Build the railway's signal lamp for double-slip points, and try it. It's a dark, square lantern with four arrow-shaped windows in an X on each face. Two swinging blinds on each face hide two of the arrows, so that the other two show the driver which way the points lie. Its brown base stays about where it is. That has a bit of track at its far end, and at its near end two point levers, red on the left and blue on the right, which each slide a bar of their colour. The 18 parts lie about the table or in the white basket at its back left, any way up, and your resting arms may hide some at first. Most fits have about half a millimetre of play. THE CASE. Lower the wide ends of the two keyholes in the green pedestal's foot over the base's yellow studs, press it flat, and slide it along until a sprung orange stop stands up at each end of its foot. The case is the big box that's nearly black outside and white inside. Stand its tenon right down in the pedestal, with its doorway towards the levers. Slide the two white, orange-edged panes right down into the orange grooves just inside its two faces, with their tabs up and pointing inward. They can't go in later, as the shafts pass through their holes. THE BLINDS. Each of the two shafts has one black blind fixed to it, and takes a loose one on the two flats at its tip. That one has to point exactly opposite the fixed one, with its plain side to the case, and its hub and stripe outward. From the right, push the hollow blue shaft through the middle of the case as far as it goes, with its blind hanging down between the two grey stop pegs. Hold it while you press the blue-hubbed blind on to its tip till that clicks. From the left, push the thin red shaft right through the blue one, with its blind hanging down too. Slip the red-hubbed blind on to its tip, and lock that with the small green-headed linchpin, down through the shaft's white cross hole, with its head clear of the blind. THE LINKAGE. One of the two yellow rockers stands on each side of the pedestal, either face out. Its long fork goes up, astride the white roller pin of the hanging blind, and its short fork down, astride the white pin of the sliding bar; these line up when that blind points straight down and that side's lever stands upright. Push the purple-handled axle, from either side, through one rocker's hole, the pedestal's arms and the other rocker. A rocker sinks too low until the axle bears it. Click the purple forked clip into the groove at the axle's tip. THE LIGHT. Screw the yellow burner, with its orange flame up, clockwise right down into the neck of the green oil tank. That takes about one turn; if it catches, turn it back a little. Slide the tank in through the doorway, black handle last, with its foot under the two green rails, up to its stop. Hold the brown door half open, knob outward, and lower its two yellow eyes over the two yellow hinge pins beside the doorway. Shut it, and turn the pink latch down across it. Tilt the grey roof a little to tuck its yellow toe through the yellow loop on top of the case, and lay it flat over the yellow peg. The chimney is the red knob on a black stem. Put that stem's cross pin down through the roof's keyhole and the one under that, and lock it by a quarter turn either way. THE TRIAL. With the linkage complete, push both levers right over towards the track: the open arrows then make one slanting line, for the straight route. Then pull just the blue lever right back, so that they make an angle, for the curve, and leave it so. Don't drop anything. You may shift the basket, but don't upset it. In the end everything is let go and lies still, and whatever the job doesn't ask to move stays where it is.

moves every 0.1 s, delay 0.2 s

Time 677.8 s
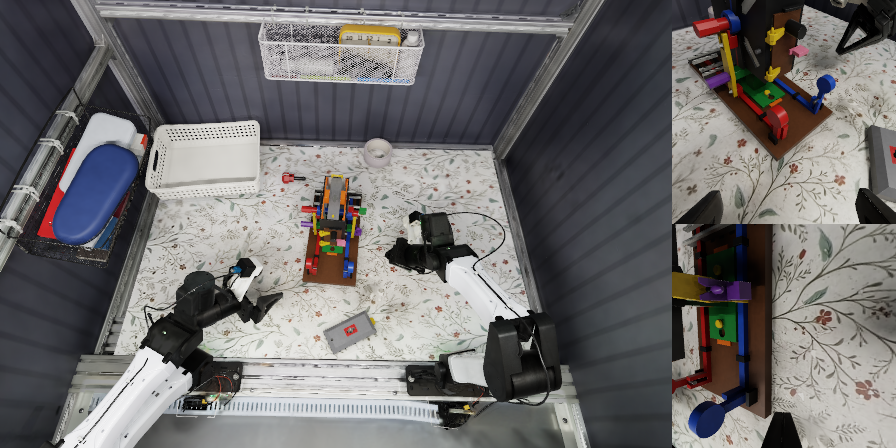C562 R542724347449577539583556498000 L471711319572545552563489423081

R513488499519495495500 L524525487495500508500
R512487499519495495500 L526521488498500507500
R513487499519495494500 L528517488500500506500
R512486499519495494500 L529514488501500504500
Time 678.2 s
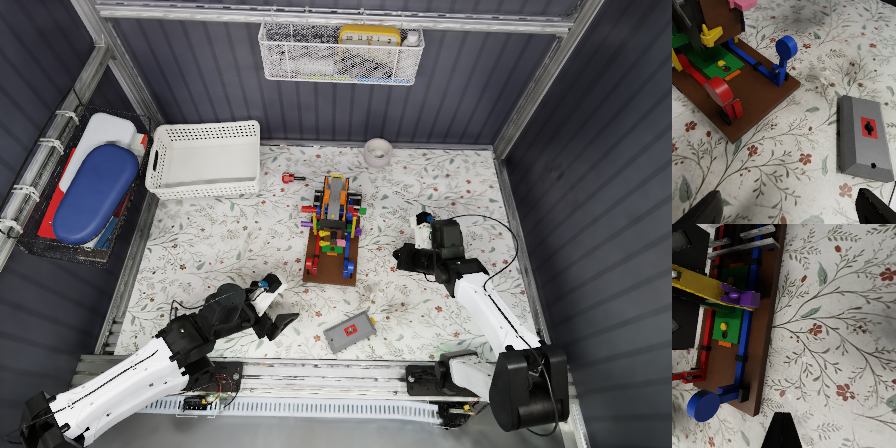C562 R547719346452571551586550512000 L482721309571558540555489417081

R512486499519495494500 L531512489503501503500
R511487499519495494500 L532510490504501503500
R511487499519495494500 L534508490505502502500
R511485499520495494500 L537505491506502500500
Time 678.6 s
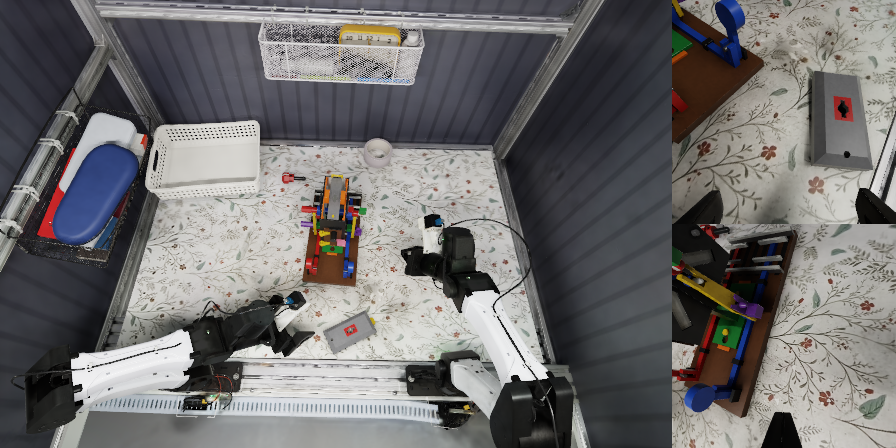C562 R552714345454564562588541522000 L491730301568566533548494413081

R511484499521494495500 L540501492507502498500
R508484498519493495500 L539497494507501496500
R508482497521492495500 L536499500505499495500
R508480497523491494500 L533501506504497494500
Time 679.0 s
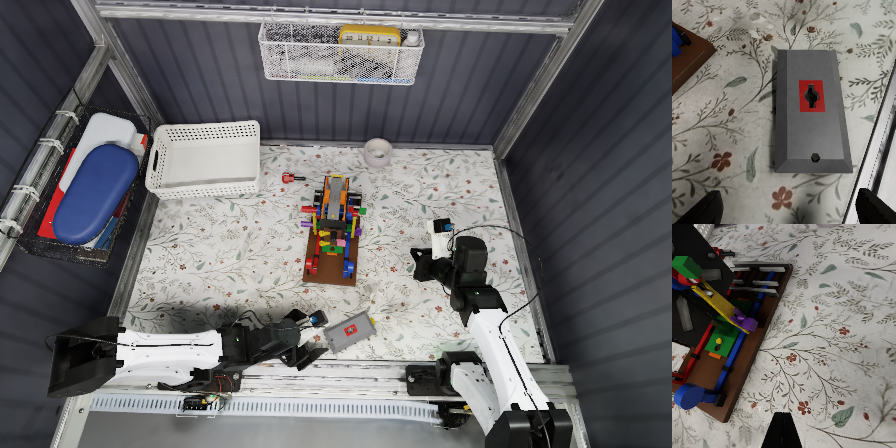C562 R557710344457556571590532529000 L500735295566569530542499409081

R505485497519492496500 L525499508503496494500
R503485497518491496500 L517494507503497494500
R502485497517491496500 L511489505503497494500
R503486497517492496500 L509490505502497495500
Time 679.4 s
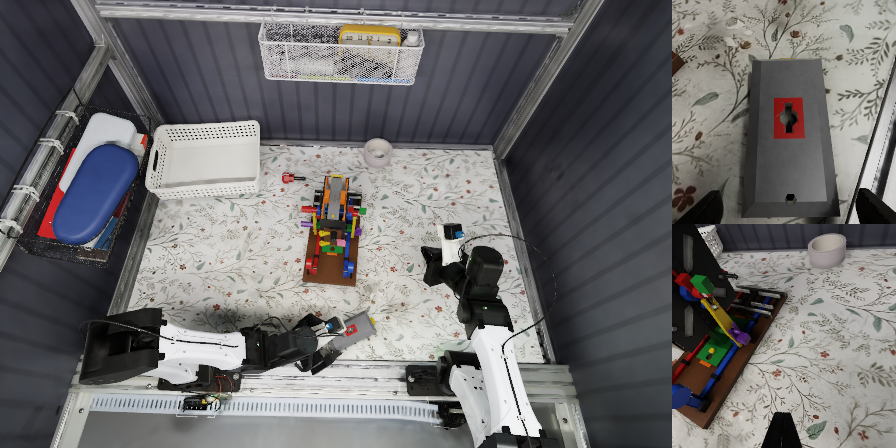C562 R561704343458544579591519538000 L506738295567567531542500409081

R500488497514493497500 L506492504502498497500
R498491497512493497500 L505494504501498498500
R498493498511493498500 L504496503
R500493498511494498500 L502498502
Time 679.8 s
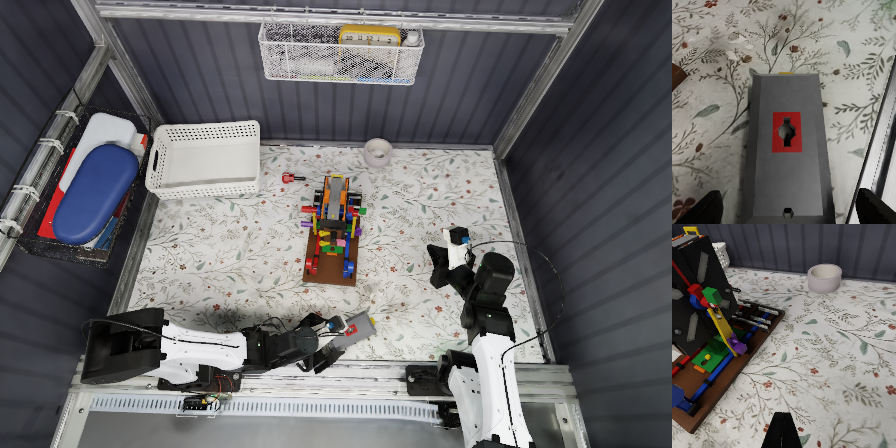C562 R564701342457536583590510542000 L508736296569565533544500410081

R500493497511494498500
R500492497511494498500
R499492497511493498500
R497495498508494499500
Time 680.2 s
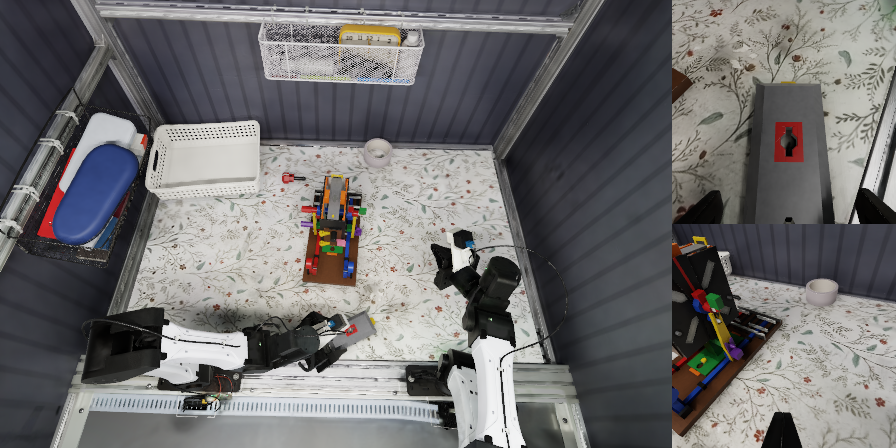C562 R566698342457530585590504544000 L508736296569564534545500410081

R495498498505494499500
R494499498504495500500
R495500498503496500500
R495500499502497500500
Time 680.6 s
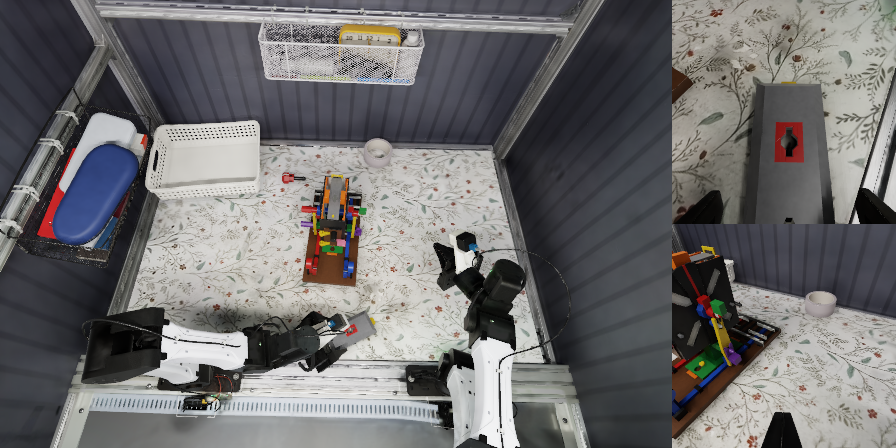C562 R566697342455527585589502547000 L508735296569564534545500410081

R496502499502497500500
R496502499
R498501499
R498499499
